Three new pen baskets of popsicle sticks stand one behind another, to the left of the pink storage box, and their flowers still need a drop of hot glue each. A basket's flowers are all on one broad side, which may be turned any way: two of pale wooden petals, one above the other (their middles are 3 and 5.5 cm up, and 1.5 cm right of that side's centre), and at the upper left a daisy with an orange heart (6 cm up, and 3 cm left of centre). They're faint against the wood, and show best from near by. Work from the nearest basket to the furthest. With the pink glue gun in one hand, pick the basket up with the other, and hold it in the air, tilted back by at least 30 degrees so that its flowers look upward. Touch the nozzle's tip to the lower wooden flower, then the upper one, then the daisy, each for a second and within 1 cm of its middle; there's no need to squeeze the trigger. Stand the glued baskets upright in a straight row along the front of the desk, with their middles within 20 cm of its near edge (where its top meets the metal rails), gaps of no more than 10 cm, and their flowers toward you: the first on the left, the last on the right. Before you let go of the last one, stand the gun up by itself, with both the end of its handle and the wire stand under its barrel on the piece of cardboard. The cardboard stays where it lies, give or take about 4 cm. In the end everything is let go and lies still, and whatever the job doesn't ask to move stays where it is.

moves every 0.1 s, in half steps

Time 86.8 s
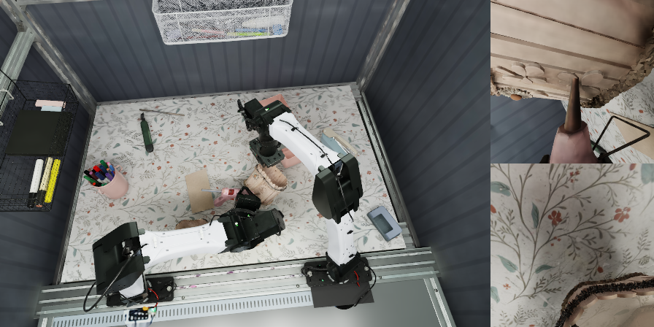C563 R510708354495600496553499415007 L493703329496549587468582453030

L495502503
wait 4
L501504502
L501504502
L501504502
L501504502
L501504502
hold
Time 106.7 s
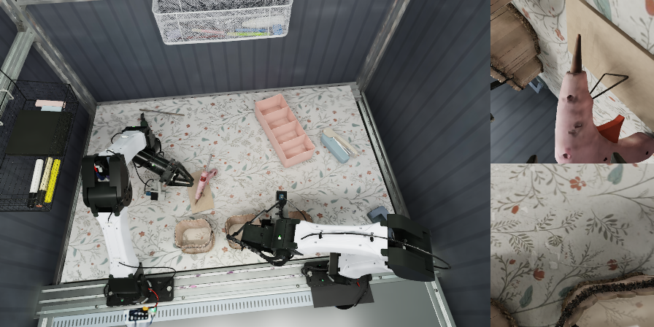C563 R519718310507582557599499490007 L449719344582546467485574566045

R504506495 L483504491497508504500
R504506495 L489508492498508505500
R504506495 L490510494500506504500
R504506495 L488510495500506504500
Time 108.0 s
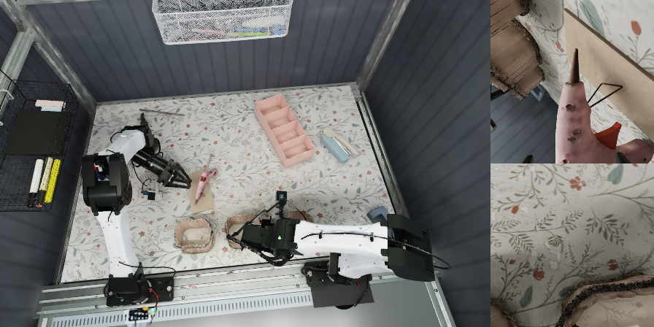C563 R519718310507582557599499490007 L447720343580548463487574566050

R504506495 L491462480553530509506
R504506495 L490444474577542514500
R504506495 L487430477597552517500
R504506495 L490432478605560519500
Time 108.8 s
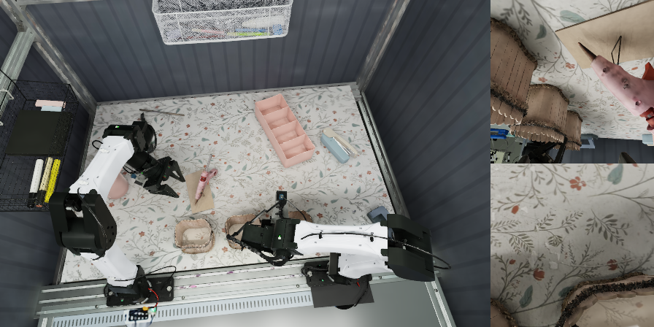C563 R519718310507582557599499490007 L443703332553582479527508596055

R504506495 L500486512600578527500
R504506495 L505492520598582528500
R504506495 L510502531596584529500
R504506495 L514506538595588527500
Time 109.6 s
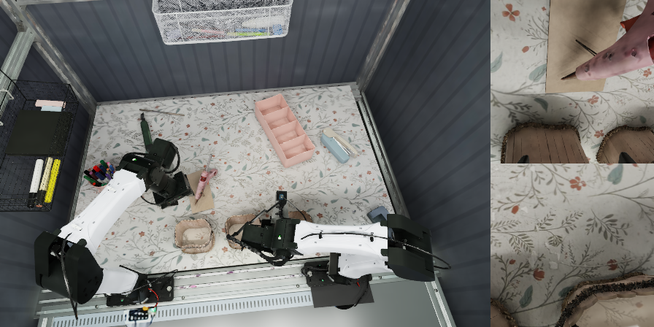C563 R519718310507582557599499490007 L447709327524597508592475530055

R504506495 L538506568594590530500
R504506495 L542500571594588530500
R504506495 L542492571590578525500
R504506495 L542484571583568522500
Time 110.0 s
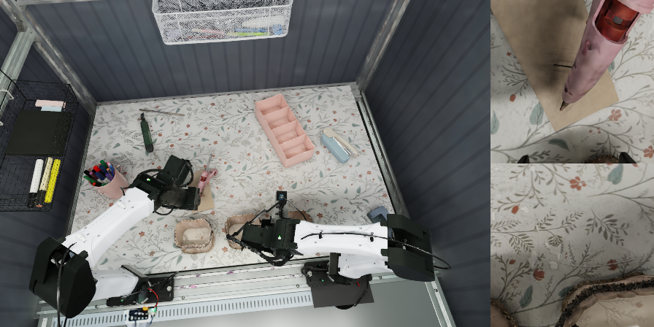C563 R519718310507582557599499490007 L451717328516595526597488481055

R504506495 L539474570574552514500
R504506495 L537466566564540508500
R504506495 L530460559552524499500
R504506495 L527456552543514494500
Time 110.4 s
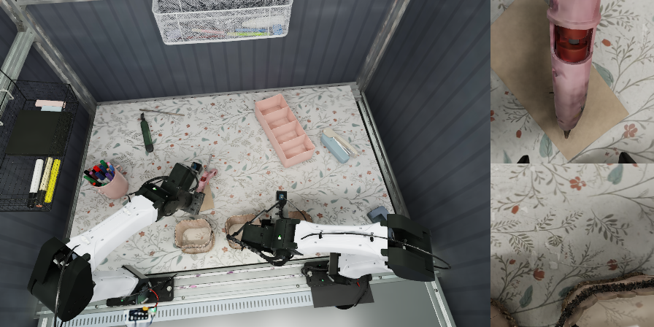C563 R519718310507582557599499490007 L452719331515592537592500462055

R504506495 L525456545535508489500
R504506495 L524458539533504489500
R504506495 L525458536530504488500
R504506495 L524460535528502489500
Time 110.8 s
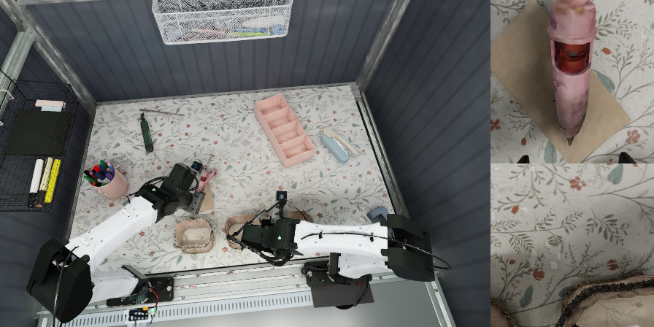C563 R519718310507582557599499490007 L453718333515590541591503459055

R504506495 L523462533525502488500
R504506495 L519470530521500488500
R504506495 L516480525516500491500
R504506495 L512488518510500494500
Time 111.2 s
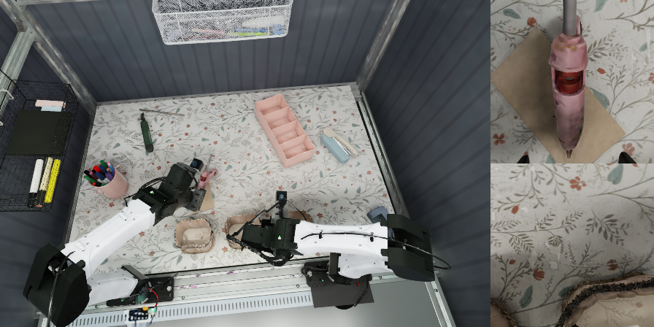C563 R519718310507582557599499490007 L455714335519586548591503459055

R504506495 L510492513507500496500
R504506495 L506496506
R504506495
R504506495
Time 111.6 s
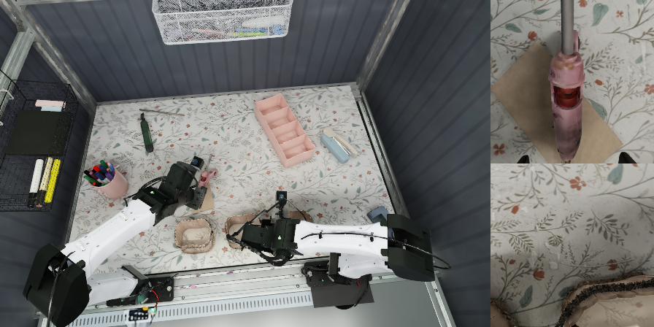C563 R519718310507582557599499490007 L456713337520584551591503459055

R504506495
R504506495
R504506495
R504506495
R504506495 L501520511
R504506495 L501536522
R504506495 L504550532
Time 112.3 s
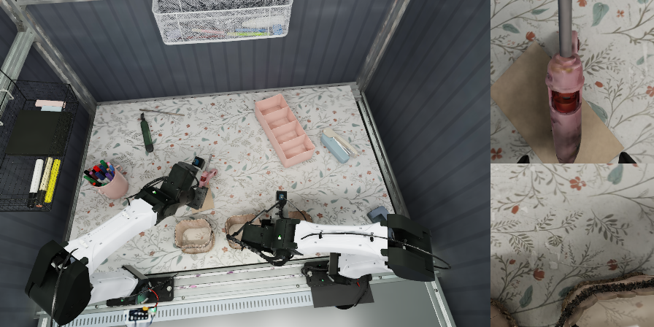C563 R519718310507582557599499490007 L456716338520584550591504459055

R504506495 L508554535
R504506495 L510542534
R504506495 L510530531
R504506495 L510520526502500495500
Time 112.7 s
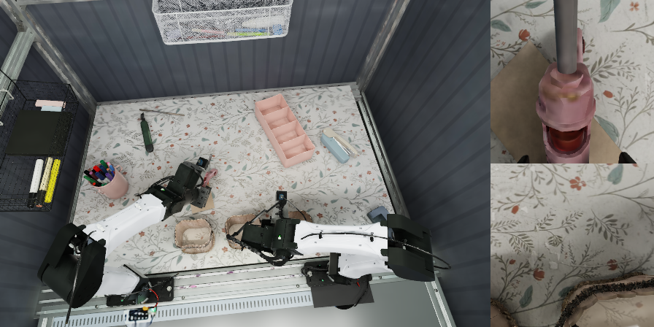C563 R519718310507582557599499490007 L457723341518585550591504459055

R504506495 L508518523
R504506495 L504514516
R504506495 L504510511
R504506495 L502506508
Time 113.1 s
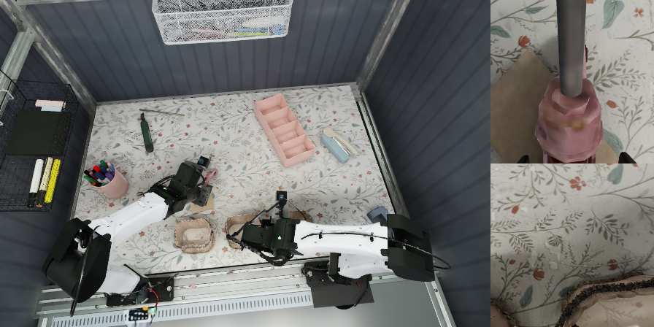C563 R519718310507582557599499490007 L458724343519584551591504459055

R504506495 L501506506
R504506495 L500506504
R504506495 L500508504
R504506495 L500506504
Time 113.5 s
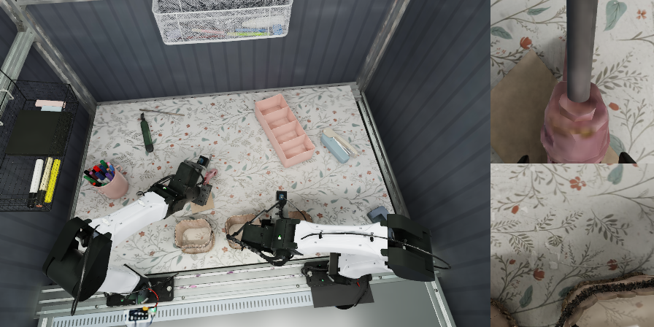C563 R519718310507582557599499490007 L457725344519584550591504459055

R504506495 L502504503
R504506495 L504498503
R504506495 L504496503
R504506495 L502496503
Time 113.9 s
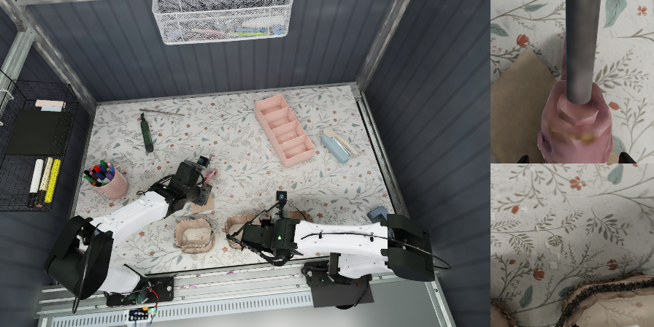C563 R519718310507582557599499490007 L458725344520585550591503459055

R504506495 L502496503
R504506495 L502496503
R504506495 L501496502
R504506495 L502496503
R504506495 L501496502
R504506495 L501496502
R504506495 L501496502
R504506495 L501496502
R504506495
R504506495
R504506495
R504506495
R504506495 L500500500500500500460
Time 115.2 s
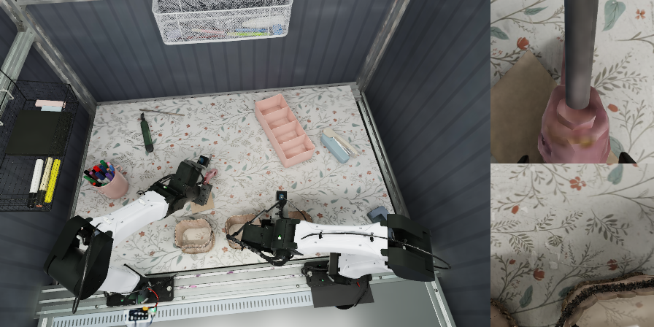C563 R519718310507582557599499490007 L458725344520584550591503459055

R504506495 L500500500500500500460
R504506495 L500500500500500500463
R504506495 L500500500500500500478
R504506495 L500500500500500500478
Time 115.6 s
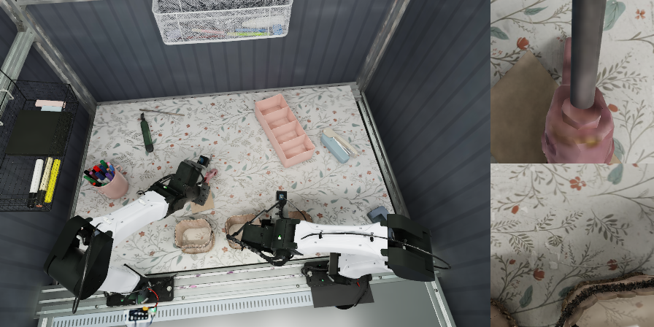C563 R519718310507582557599499490007 L458725344520584550591503459023

R504506495 L500500500500500500478
R504506495 L499482498500494500490
R504506495 L500462496497488499490
R504506495 L496464489494462501490
R504506495 L490472483494438501490
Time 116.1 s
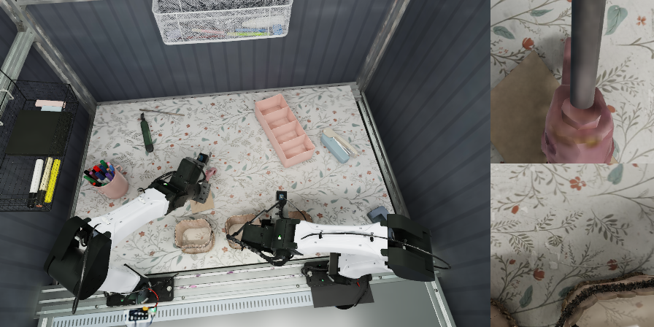C563 R519718310507582557599499490007 L459722344516586549594502466023

R504506495 L484486472497420504490
R504506495 L474500469498410505490
R504506495 L463506475504414507490
R504506495 L460508481509420509490
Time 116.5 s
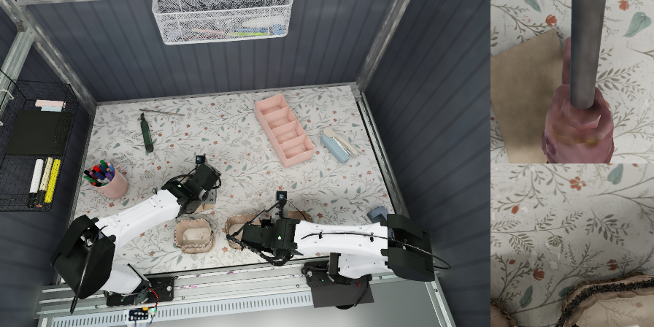C563 R519718310507582557599499490007 L459721340499586550600501499023

R504506495 L460504486514436508490
R504506495 L466498492514448508490
R504506495 L471494498513464507490
R504506495 L475494500509476509490
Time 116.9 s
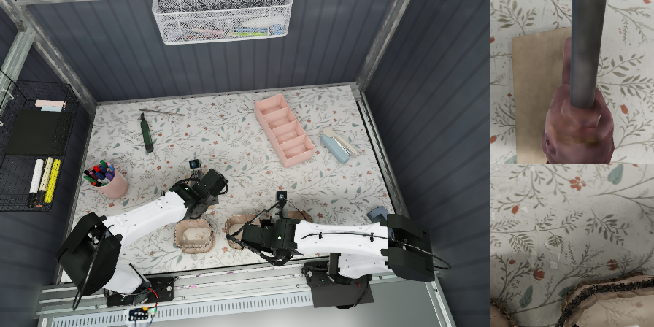C563 R519718310507582557599499490007 L457722338488585552598501521023

R504506495 L479494500508486510490
R504506495 L481496499505490509490
R504506495 L484496500505494509490
R504506495 L483496498503494510490
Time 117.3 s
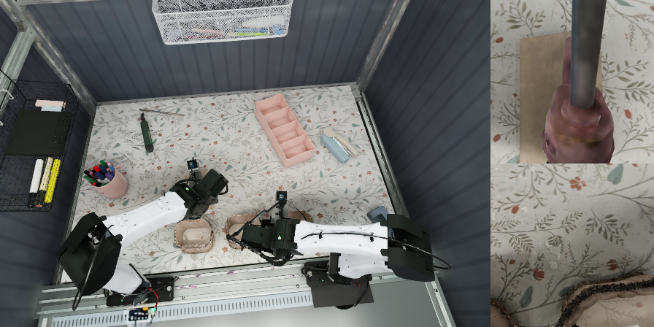C563 R519718310507582557599499490007 L456721338486584553597501524023

R504506495 L486498499503496510490
R504506495 L490498499502496508490
R504506495 L493500499
R504506495 L497500499
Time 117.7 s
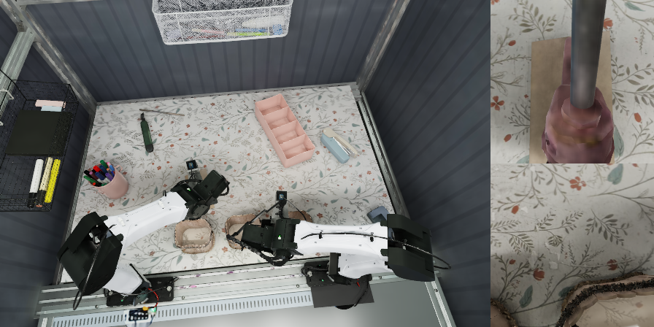C563 R519718310507582557599499490007 L455721338482582554596504526023

R504506495
R504506495
R504506495
R504506495
R504506495 L502504499
R504506495 L502508499
R504506495 L500512500
R504506495 L501516502
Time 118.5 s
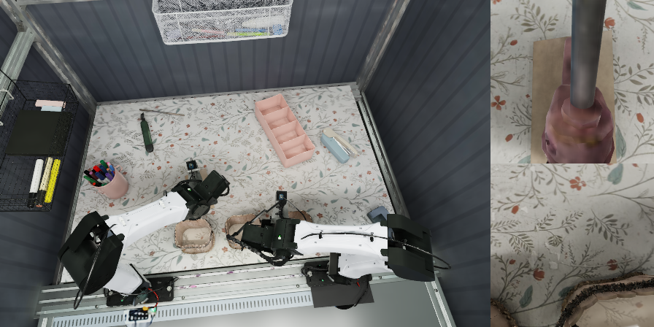C563 R519718310507582557599499490007 L455721338481582554596505526023

R504506495 L501516502
R504506495 L500518500
R504506495 L499518498
R504506495 L498520497
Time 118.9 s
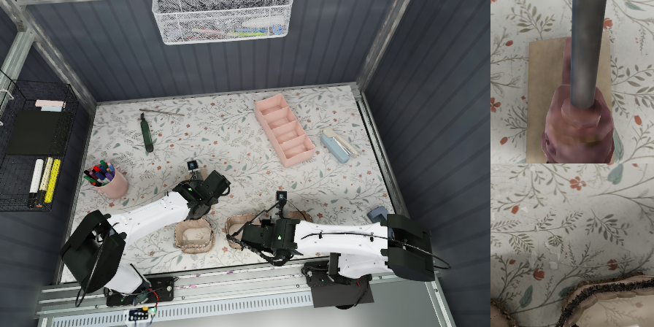C563 R519718310507582557599499490007 L455722339482582554596504526023

R504506495 L496522497
R504506495 L495524496
R504506495 L495522496
R504506495 L495522496
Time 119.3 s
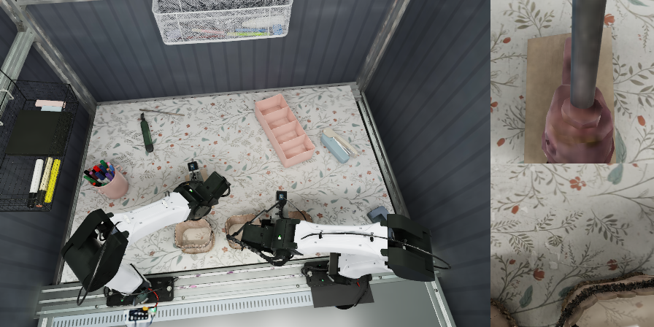C563 R519718310507582557599499490007 L455724339482582554596504526023

R504506495 L496522497
R504506495 L496522497
R504506495 L495524496
R504506495 L495526496
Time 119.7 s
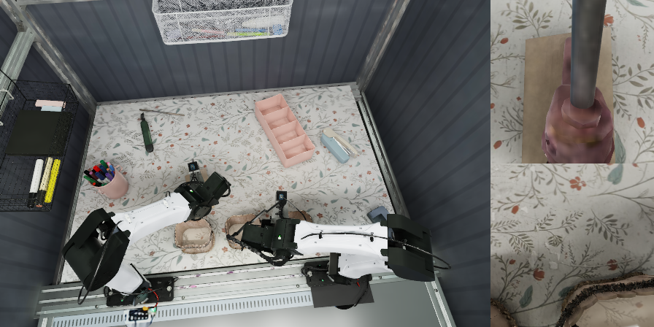C563 R519718310507582557599499490007 L455725339482582555596504526023

R504506495 L500500500500500500490
R504506495
R504506495
R504506495
R504506495 L500502500500500500524
R504506495 L500502500500500500524
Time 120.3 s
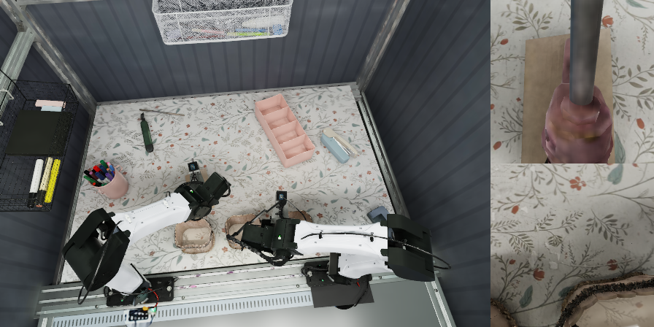C563 R519718310507582557599499490007 L455725339482582555596504526025

R504506495 L500502500500500500521
R504506495
R504506495
R504506495
R504506495 L502494495
R504506495 L503486489
R504506495 L506470478
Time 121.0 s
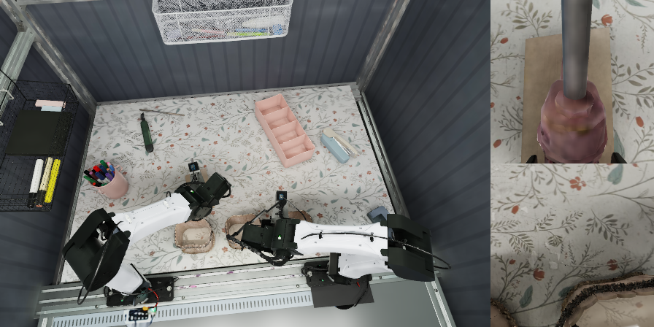C563 R519718310507582557599499490007 L456724339482582555596504526046

R504506495 L508454470
R504506495 L507432467
R504506495 L502416467
R504506495 L494414469
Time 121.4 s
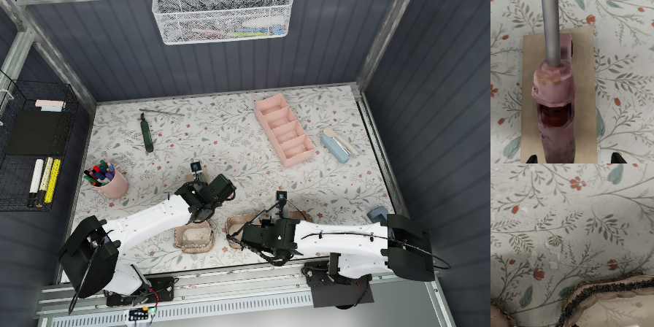C563 R519718310507582557599499490007 L459715335483581556597502525046

R504506495 L490420469
R504506495 L484434472
R504506495 L484444475496498505500
R504506495 L483456478
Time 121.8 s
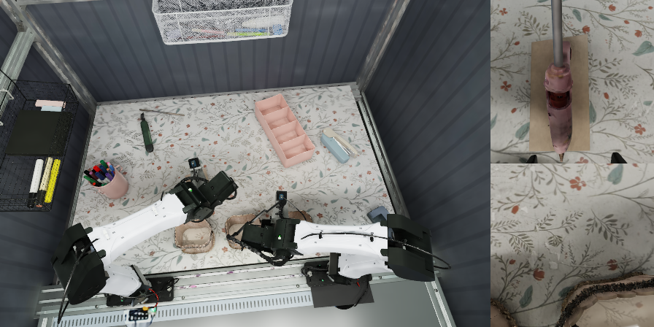C563 R519718310507582557599499490007 L460706332483581556597503526046

R504506495 L485462481
R504506495 L487474484
R504506495 L487480489
R504506495 L488484491
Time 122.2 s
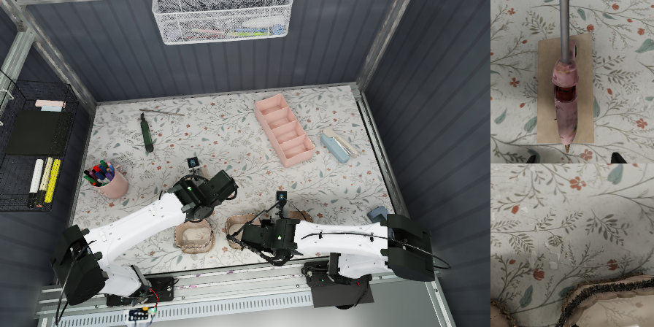C563 R519718310507582557599499490007 L460703331482582554596505526046

R504506495 L490486494
R504506495 L493484495
R504506495 L493484495
R504506495 L494486497
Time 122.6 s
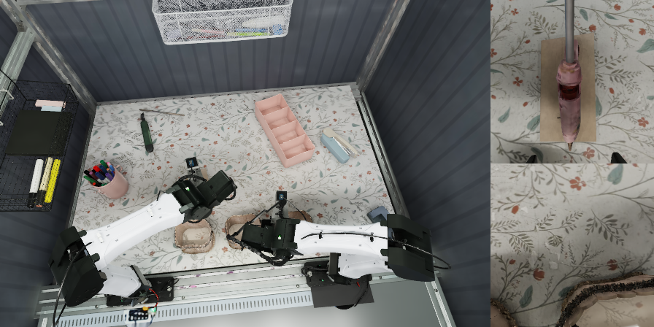C563 R519718310507582557599499490007 L459702330482582554596504526046

R504506495 L496492497
R504506495
R504506495
R504506495
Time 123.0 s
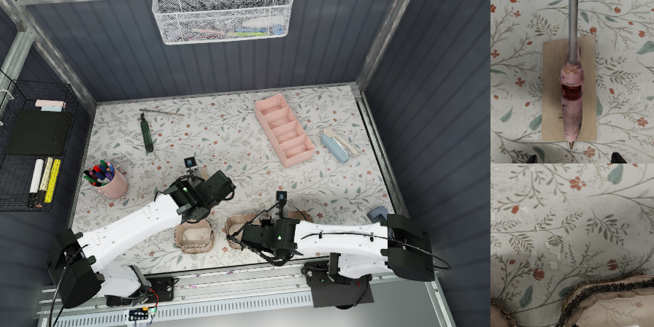C563 R519718310507582557599499490007 L458701330482582555596504526046

R504506495
R504506495496502497526
R504506495496502497526
R503504496496502497519
hold
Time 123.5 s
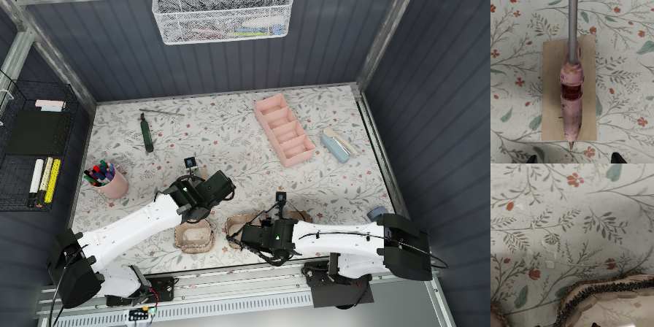C563 R519719310509582556599497490032 L458701330482582555596504526046

R499494498
R499494498
R496476493
R496456489
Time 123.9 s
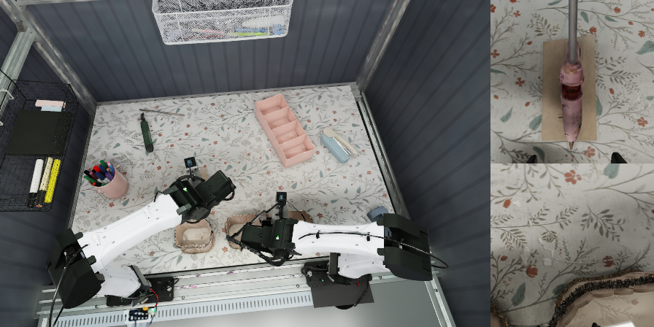C563 R520719309509583555599496490032 L458701330482582555596504526046

R493432483
R495420478
R502420483
R510424490
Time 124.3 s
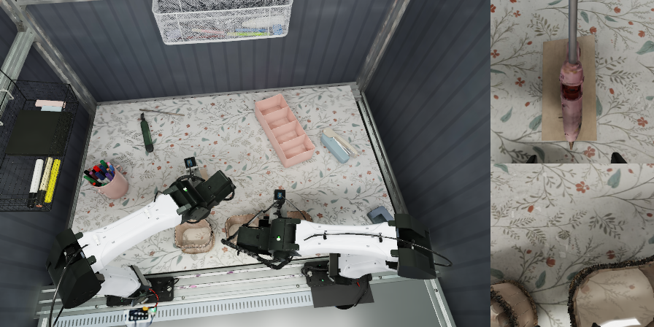C563 R517707307506583555600499490032 L458701330482582555596504526046

R516440496
R516452496
R514470497
R510480497
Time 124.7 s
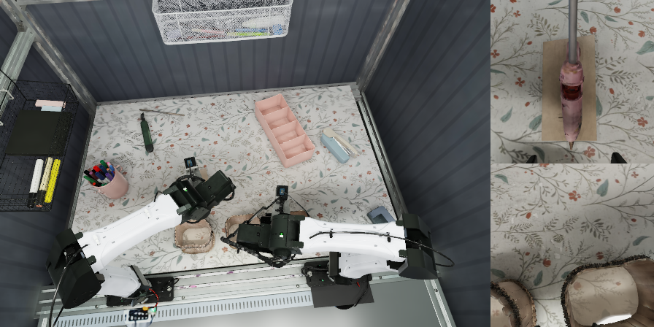C563 R518701307509583555599497489032 L458701330482582555596504526046

R503488498
R500488500
R497488499
R497488499
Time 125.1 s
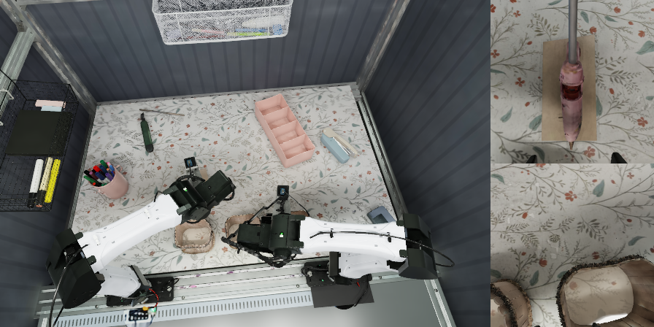C563 R519701307510583555599496489032 L458701330482582555596504526046

R497490499
R500494500
hold
hold
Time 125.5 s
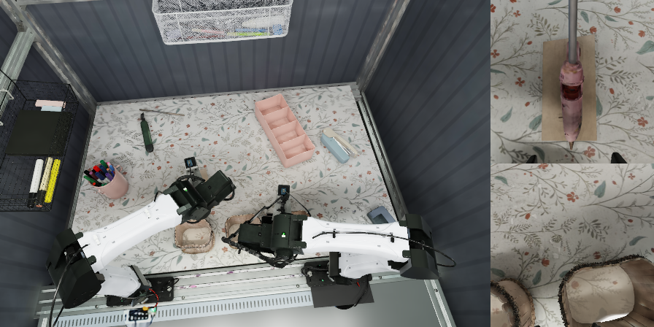C563 R519700306508583555599497489032 L458701330482582555596504526046

hold
hold
hold
hold
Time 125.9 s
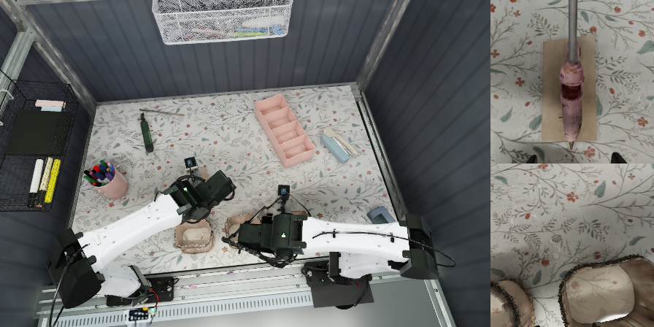C563 R519700306508583555599497489032 L458701330482582555596504526046

hold
hold
hold
hold
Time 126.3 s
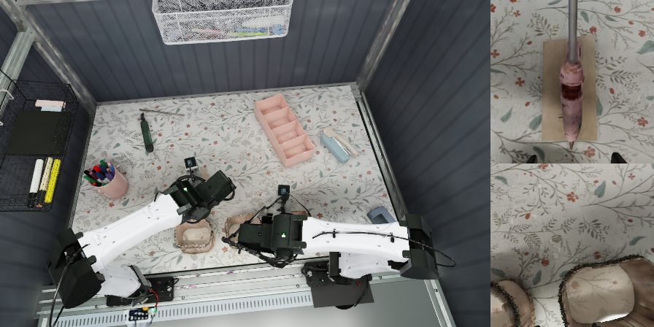C563 R519700306508583555599497489032 L458701330482582555596504526046

hold
hold
hold
hold
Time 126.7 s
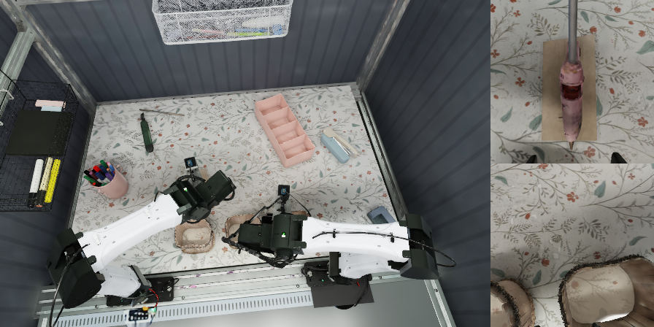C563 R519700306508583555599497489032 L458701330482582555596504526046

done
